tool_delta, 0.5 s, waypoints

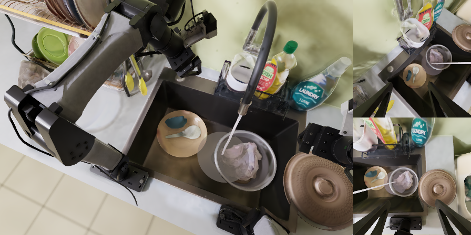R 362 454 147, 17 89 43, 93 1 -38, 92. L 47 428 385, 56 80 23, 39 -1 -92, 73. Camera 907, 1 90 43, 100 -1 0

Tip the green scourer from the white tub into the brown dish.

done
